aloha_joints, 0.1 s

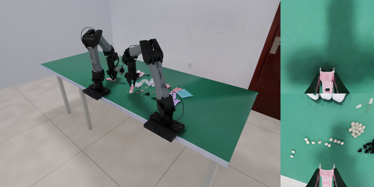R joints 71 120 96 -66 0 39, 128 71 73, 1 1 -100, 54 -84 0, 24. L joints 21 84 39 -47 8 90, 195 357 20, 2 -14 -99, -94 -35 3, 24. Camera -632 -665 618, 65 57 -50, 65 -76 -1
[0.359, 1.462, 0.679, -0.821, 0.136, 1.569, 0.26, 1.247, 2.088, 1.677, -1.152, 0.005, 0.679, 0.26]

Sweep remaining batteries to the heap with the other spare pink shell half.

[0.365, 1.461, 0.673, -0.811, 0.171, 1.567, 0.15, 1.307, 2.234, 1.902, -1.232, -0.006, 0.784, 0.14]
